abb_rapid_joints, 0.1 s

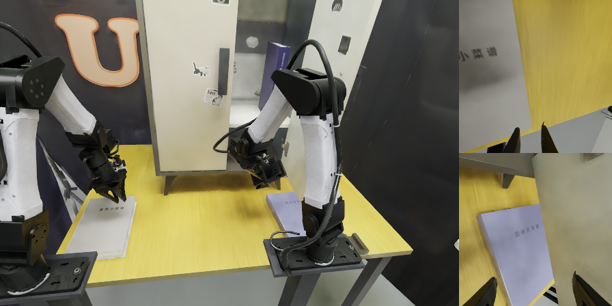R joints 24 111 48 -27 50 27, 311 -309 179, 32 -69 -65, -18 -72 67, 71. L joints -8 115 56 -32 17 -4, 297 222 133, -4 -29 -96, -4 -96 29, 18. Camera -320 -17 683, 84 -15 -52, -14 -99 7
T_ROB_R: MoveAbsJ [24.2,110.9,48.4,-27.1,49.6,27.0], vmax, fine, tool0;
T_ROB_R: g_MoveTo 70.6;
T_ROB_L: MoveAbsJ [-7.5,114.7,55.8,-32.0,17.4,-4.5], vmax, fine, tool0;
T_ROB_L: g_MoveTo 18.3;

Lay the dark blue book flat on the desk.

T_ROB_R: MoveAbsJ [24.5,103.1,44.5,-22.9,41.0,22.8], vmax, fine, tool0;
T_ROB_R: g_MoveTo 76.1;
T_ROB_L: MoveAbsJ [-17.8,118.7,61.8,-34.2,2.5,-18.1], vmax, fine, tool0;
T_ROB_L: g_MoveTo 0.0;
